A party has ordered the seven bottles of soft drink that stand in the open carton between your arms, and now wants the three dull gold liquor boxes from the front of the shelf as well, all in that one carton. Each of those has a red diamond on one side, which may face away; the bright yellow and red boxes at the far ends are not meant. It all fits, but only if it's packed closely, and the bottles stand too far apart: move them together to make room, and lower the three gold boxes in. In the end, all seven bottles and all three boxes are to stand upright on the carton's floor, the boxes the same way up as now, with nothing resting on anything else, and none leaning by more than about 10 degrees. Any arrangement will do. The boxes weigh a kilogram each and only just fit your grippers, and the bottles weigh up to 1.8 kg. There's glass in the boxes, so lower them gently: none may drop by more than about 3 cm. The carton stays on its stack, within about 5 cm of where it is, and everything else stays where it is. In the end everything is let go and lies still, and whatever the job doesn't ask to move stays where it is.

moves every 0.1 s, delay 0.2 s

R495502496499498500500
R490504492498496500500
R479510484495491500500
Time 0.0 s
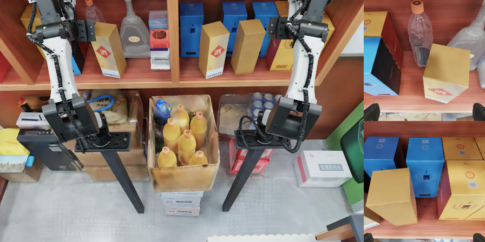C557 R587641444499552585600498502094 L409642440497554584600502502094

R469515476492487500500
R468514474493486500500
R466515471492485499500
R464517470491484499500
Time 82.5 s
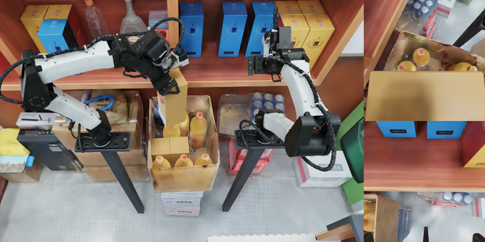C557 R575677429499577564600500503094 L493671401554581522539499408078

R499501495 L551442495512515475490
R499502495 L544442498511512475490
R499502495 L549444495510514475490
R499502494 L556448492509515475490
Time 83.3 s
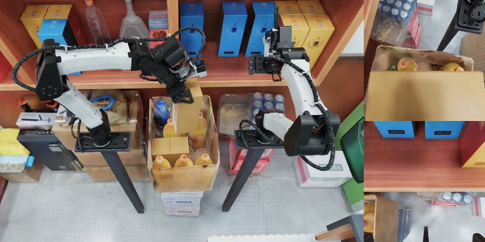C557 R575677430499577564600500502094 L506675394556582510520499402079

R499501495 L548449498508510473490
R499501495 L550454497508511474490
R499502495 L551456498507510473490
R499502495 L549455498507510473490
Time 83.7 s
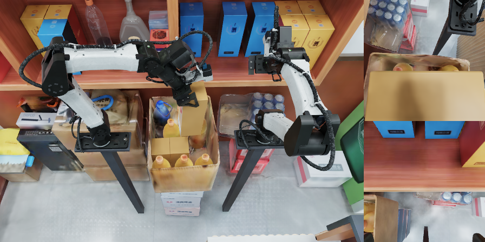C557 R575677430499577564600500502094 L510677392557582507514499401079

R499501495 L545452499506508473490
R499501495 L541453500506507474490
R499501496 L538453501506506475490
R499500496 L535455502506506475490
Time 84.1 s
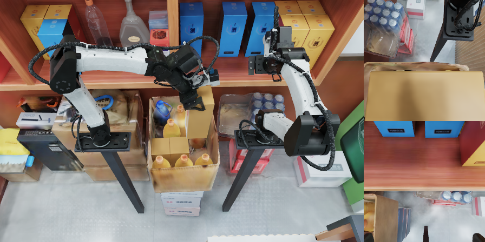C557 R575677429499577563600500502094 L517681390559581505509499400079

R499500496 L534456502506505476490
R499500496 L534456502506505476490
R499500496 L533459501505505477490
R499500496 L531458501505505477490
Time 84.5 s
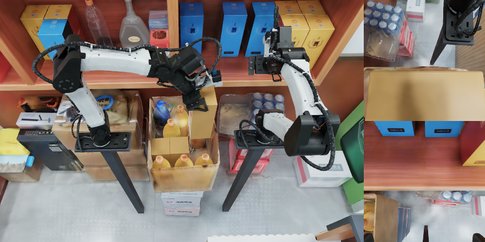C557 R575677429499577563600500502094 L520681391561579504508499400079

R499500497 L529457502505505477490
R499500498 L527455501505504477490
L527454501505505477490
L527453501505505478490
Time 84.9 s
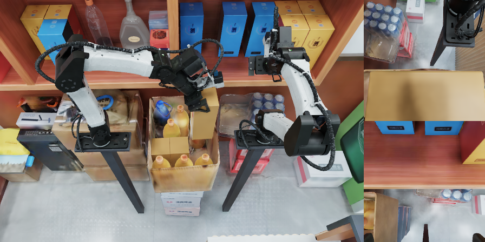C557 R575678428499578562600500502094 L521683391561579504508499400079

L526453501505504478490
L526453501505504478490
L526453501505504478490
L526453501505504478490
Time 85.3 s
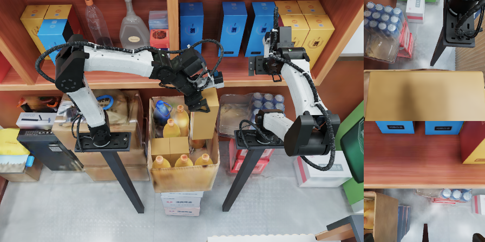C557 R575678428499578562600499502094 L521683391561579504508499400079

L526453502505504478490
L526454502505504478490
L524455502505504479490
L522457502505503480490
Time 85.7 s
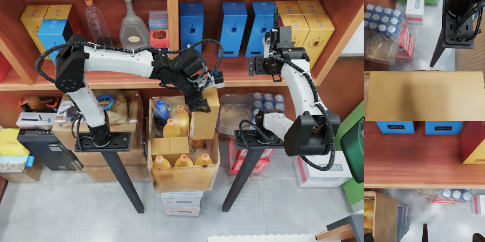C557 R575678428499578562600499503094 L522682390562578504507499400079

L521458503505503481490
L520459503505503481490
L520459503505503482490
L520462504505502481490
L521466506505501481490
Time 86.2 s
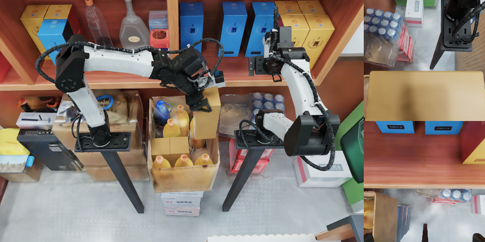C557 R575678428499578562600499503094 L523682390564577504506499400079

L520479507506500482490
L520490508506499484490
L519501508506499485490
L520507509506498486490
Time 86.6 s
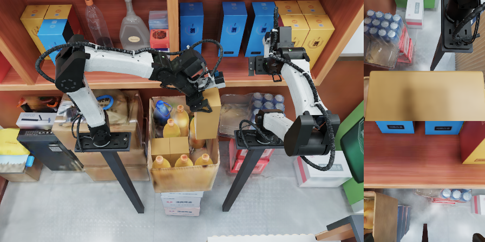C557 R575678428499578562600499503094 L523684390565576504506500400079

L524511510506498484490
L526513510505498483490
L528512510505499482490
L529510510505499481490
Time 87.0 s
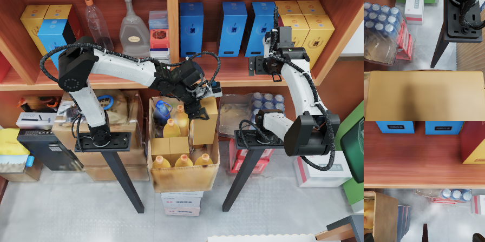C557 R575678428499578562600499503094 L521694390563577504506500400079

L530509510505499480490
L530509510505499480490
L529504510505499481490
L528505510505499481490
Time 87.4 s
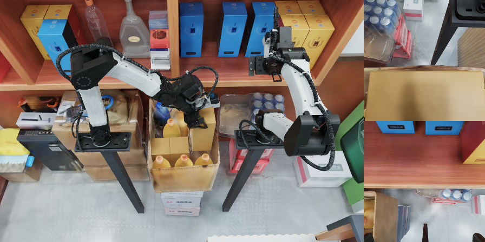C557 R575678428499578562600499503094 L521709390563578504506500400079

L528507510505499482490
L527507509505499482490
L525511509505499483490
L523513509505499483490
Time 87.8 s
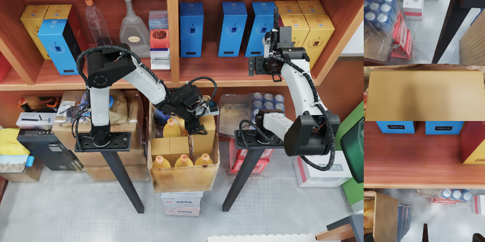C557 R575678428499578562600499503094 L522721390564577504506500400079

L523511508505499483490
L531509511505499481490
L539505513506499479490
L540504513506499479490
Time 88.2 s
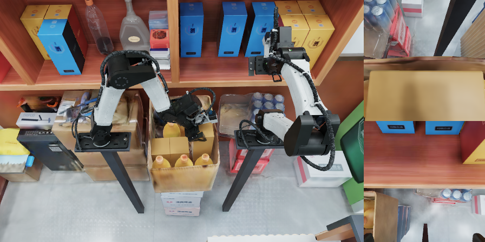C557 R575678428499578562600499503094 L522736390563577504506500400079

L539500513506499479490
L537493512506499479490
L536489512506499479490
L534489511505499480490
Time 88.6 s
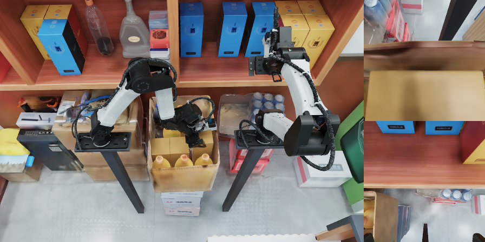C557 R575678428499578562600499503094 L523749390563578504506500400079

L533489511505499480490
L533485511505499480490
L533481511505499480490
L526484510504499485490
